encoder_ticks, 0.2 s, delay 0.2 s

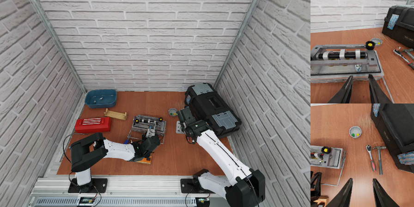R joints 25 65 56 -50 17 26, 278 -228 187, 57 -5 -82, -9 -100 0, 41. L joints -66 108 51 23 -46 -28, 292 -52 99, 89 -23 -39, -25 -97 0, 27. Camera -123 -59 886, 64 0 -77, 0 -100 1
2335,2788,2685,1485,2242,2339,41,1292,3281,2631,2306,1522,1734,27

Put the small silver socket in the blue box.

2335,2788,2685,1485,2242,2339,41,1285,3308,2622,2363,1467,1729,26
